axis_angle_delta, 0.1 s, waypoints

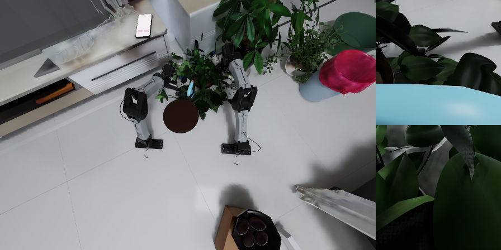R 538 -113 111, 26 49 -84, 64 -73 -23, 14. L 347 28 154, -17 -93 -33, -99 17 2, 91. Camera -76 -12 882, 26 6 -97, 7 -100 -4

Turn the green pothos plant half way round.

right position: -0.4 1.4 -0.1; rotation: 0.67 0.06 0.74 6.7; gripper: 5.8
left position: 0.0 0.0 0.0; rotation: -0.51 -0.70 -0.50 0.8; gripper: 9.2
